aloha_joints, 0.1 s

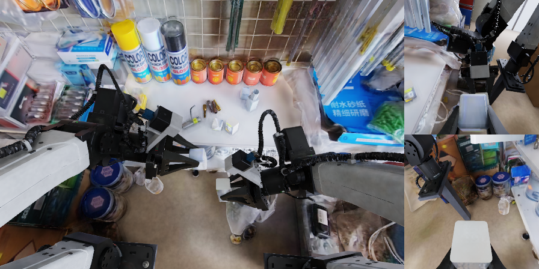R joints 14 89 28 -19 -65 -61, 166 -31 46, -15 90 -42, 96 3 -29, 30. L joints -7 77 37 -29 75 56, 209 42 151, -2 -97 -24, -98 -3 20, 29. Camera 56 0 549, 46 6 -89, 7 -100 -3
[-0.115, 1.344, 0.653, -0.513, 1.310, 0.978, 0.31, 0.247, 1.560, 0.481, -0.330, -1.136, -1.064, 0.31]

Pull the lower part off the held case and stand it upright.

[-0.101, 1.375, 0.658, -0.574, 1.335, 1.006, 0.00, 0.234, 1.574, 0.492, -0.335, -1.147, -1.052, 0.00]
